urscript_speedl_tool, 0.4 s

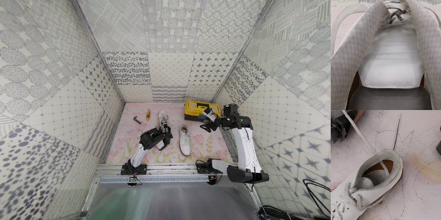R 296 589 357, -50 75 44, 66 0 75, 90. L -7 859 471, -15 15 98, 99 6 15, 72. Camera 913, 1 78 63, 100 -1 0

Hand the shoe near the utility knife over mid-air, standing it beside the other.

speedl(in_tool([0.000, 0.000, 0.000, 0.00, 0.00, 0.00]), a=5) # right
rq_move(0) # right
speedl(in_tool([0.116, -0.005, -0.038, -0.05, 0.02, 0.00]), a=5) # left
rq_move(167) # left
